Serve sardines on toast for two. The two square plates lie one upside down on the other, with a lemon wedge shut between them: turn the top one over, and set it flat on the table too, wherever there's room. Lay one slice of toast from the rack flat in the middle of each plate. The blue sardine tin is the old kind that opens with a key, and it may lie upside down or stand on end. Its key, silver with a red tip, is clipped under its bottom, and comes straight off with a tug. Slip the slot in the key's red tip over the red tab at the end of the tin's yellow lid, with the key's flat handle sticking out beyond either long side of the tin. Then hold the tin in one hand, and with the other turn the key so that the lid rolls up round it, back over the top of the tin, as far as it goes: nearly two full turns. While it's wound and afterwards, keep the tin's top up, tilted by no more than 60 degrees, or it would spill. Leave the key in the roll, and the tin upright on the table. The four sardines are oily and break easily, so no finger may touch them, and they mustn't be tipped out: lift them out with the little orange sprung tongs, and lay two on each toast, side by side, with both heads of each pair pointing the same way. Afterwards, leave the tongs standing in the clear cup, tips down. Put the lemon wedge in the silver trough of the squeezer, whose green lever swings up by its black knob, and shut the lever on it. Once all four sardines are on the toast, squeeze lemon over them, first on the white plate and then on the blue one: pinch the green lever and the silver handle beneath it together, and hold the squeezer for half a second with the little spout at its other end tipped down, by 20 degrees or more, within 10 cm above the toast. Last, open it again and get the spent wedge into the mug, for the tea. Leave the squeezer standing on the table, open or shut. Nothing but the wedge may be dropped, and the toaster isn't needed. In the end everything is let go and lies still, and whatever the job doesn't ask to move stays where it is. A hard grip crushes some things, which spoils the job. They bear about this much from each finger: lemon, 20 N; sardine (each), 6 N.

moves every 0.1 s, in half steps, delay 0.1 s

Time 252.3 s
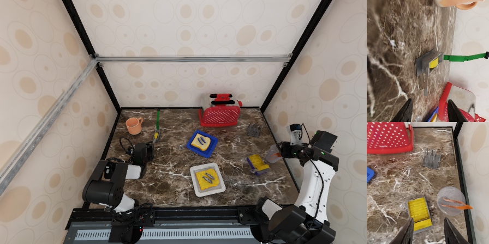C550 R619661349500571571600501499038 L452703376511547587506412547044

L505518538
L506512536
L505506529
L503506527
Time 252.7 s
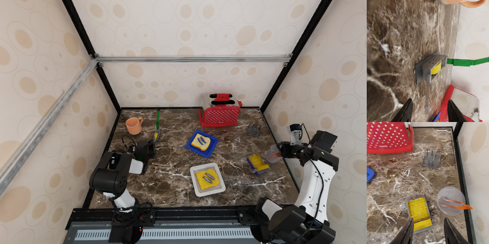C550 R619661349500571571600501499038 L453707382511548587506412548044

L504504521
L503504519
L503506517
L502504511
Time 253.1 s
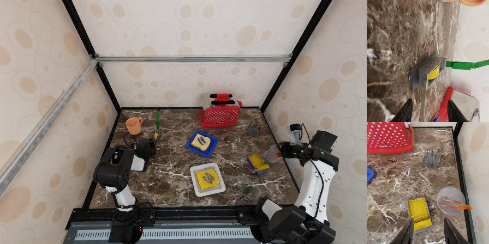C550 R619661349500571571600501499038 L453707386511547587506412547044

L501510504500500500476
L500514500500500500476
L500514498500500500486
L500510498500500500479
